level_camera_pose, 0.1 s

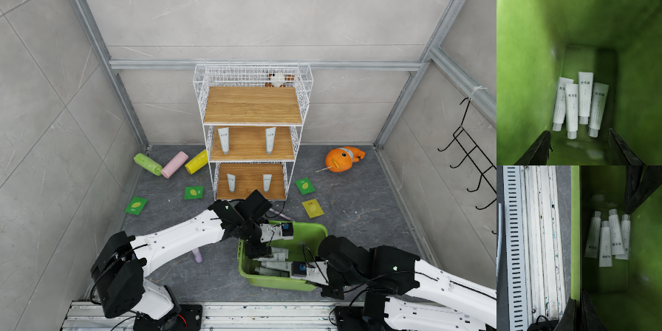R 165 723 198, -50 86 11, 9 -8 99, 3. L 61 738 300, 52 85 -1, 0 -1 -100, 54. Camera 883, 0 76 65, 100 0 0
R541681300450586511509492599003 L515684325552585499500499400054

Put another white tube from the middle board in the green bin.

R541681300450586511509492599000 L515678327559579515515508401055
